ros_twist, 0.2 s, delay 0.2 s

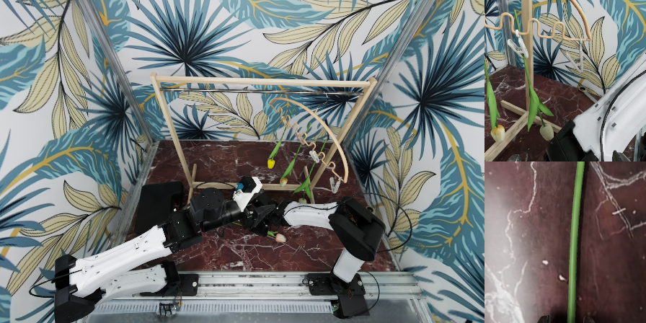R 214 0 19, 8 44 -90, 98 -21 -1, 21. L 169 -20 355, 41 -90 -16, -90 -42 9, 57. Camera -106 59 879, 62 -2 -78, -1 -100 2

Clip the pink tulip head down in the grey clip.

right_twist: {linear: {x: -0.002, y: 0.000, z: -0.008}, angular: {x: -0.02, y: 0.01, z: 0.00}}
right_gripper: {position: 0.020}
left_twist: {linear: {x: 0.000, y: 0.000, z: 0.000}, angular: {x: 0.00, y: 0.00, z: 0.00}}
left_gripper: {position: 0.057}
